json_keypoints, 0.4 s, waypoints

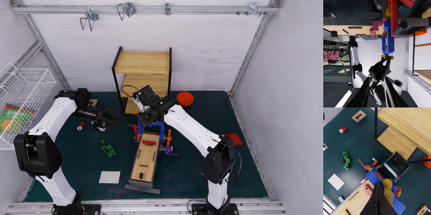R 355 10 233, 45 34 -83, 62 -79 1, 0. L 319 131 258, -6 -92 -39, 99 -9 5, 31. Camera -139 -67 873, 66 0 -75, -1 -100 0
{"right": {"points": [301.0, -30.7, 332.0, 348.9, 18.1, 232.9, 361.2, 2.3, 233.1]}, "left": {"points": [326.0, 241.1, 304.3, 344.1, 128.5, 259.2, 293.0, 133.0, 256.6]}}

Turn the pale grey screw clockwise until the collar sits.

{"right": {"points": [302.6, -30.5, 331.6, 350.3, 19.6, 233.1, 362.8, 4.0, 233.2]}, "left": {"points": [325.8, 241.1, 304.4, 344.1, 128.4, 259.3, 292.7, 133.0, 256.6]}}
